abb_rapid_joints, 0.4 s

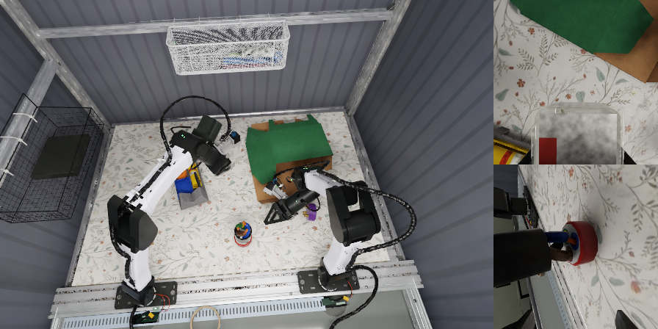R joints 10 103 55 -65 -57 -33, 198 -128 75, -35 79 -50, 31 -41 -86, 61. L joints -33 116 112 -63 9 21, 390 24 172, 24 -34 -91, -83 -56 -1, 53. Camera -87 -37 962, 51 -2 -86, -7 -100 -1
T_ROB_R: MoveAbsJ [10.0,102.9,55.1,-64.6,-56.9,-33.1], vmax, fine, tool0;
T_ROB_R: g_MoveTo 60.8;
T_ROB_L: MoveAbsJ [-32.6,115.9,112.4,-63.1,9.4,21.4], vmax, fine, tool0;
T_ROB_L: g_MoveTo 52.5;

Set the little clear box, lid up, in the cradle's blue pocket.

T_ROB_R: g_MoveTo 59.9;
T_ROB_L: MoveAbsJ [-29.9,107.7,112.0,-69.0,1.5,2.9], vmax, fine, tool0;
T_ROB_L: g_MoveTo 48.8;
